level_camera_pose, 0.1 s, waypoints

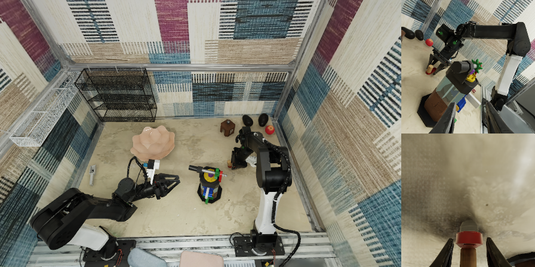R 164 873 510, -30 95 2, -8 -1 -100, 39. L -108 707 343, 95 -10 29, 18 -61 -78, 35. Camera 893, -1 77 64, 100 1 0
R541718377470595502492499400039 L473677336595490529518439422035

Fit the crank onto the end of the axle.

R541718378470595502492499400011 L473677336595490529518439423035
